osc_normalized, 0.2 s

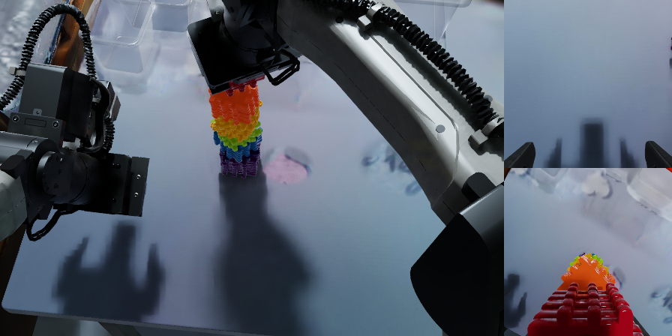R 383 11 231, 38 17 -91, 41 -91 0, 49. L 301 178 103, 41 -6 -91, -14 -99 0, 85. Camera -31 -20 733, 49 2 -87, 0 -100 -2

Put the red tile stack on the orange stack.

[0.028, 0.012, -0.038, 0.000, 0.000, 0.000, 0.85, 0.000, 0.000, 0.000, 0.000, 0.000, 0.000, -0.83]
